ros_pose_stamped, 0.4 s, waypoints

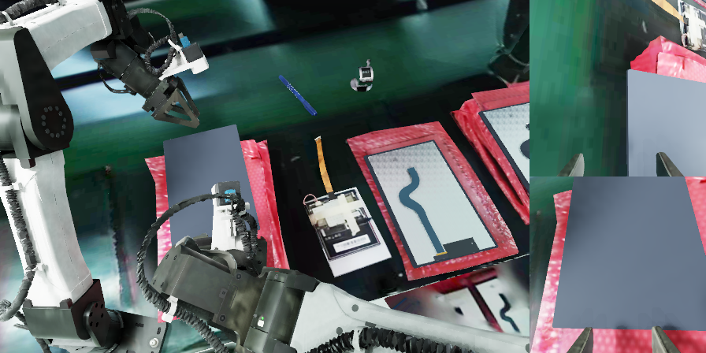R 164 137 95, 59 47 -66, 36 -88 -31, 42. L 402 253 86, -14 -69 -71, -79 -34 50, 52. Camera 40 2 564, 45 15 -88, 17 -98 -8
right_pose: {position: {x: 0.1636, y: 0.1370, z: 0.0954}, orientation: {x: -0.904, y: -0.114, z: -0.351, w: 0.216}}
right_gripper: {position: 0.0415}
left_pose: {position: {x: 0.4021, y: 0.2526, z: 0.0862}, orientation: {x: 0.812, y: -0.439, z: 0.110, w: 0.367}}
left_gripper: {position: 0.0519}

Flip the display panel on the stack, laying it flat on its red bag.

right_pose: {position: {x: 0.1603, y: 0.1409, z: 0.0955}, orientation: {x: -0.901, y: -0.116, z: -0.353, w: 0.224}}
right_gripper: {position: 0.0425}
left_pose: {position: {x: 0.3948, y: 0.2448, z: 0.0868}, orientation: {x: 0.808, y: -0.418, z: 0.098, w: 0.404}}
left_gripper: {position: 0.0520}
